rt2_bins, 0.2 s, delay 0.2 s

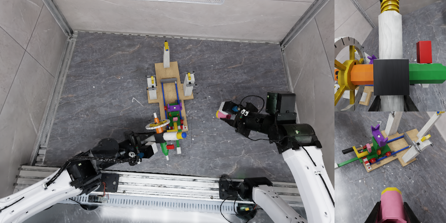R 252 -185 198, 39 60 -69, 91 -34 22, 31. L 163 69 168, 51 -79 -34, -82 -32 -48, 26. Camera 23 20 829, 34 1 -94, 6 -100 1

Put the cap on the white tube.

0 122 135 133 129 119 143 210 128 128 128 128 128 128 223
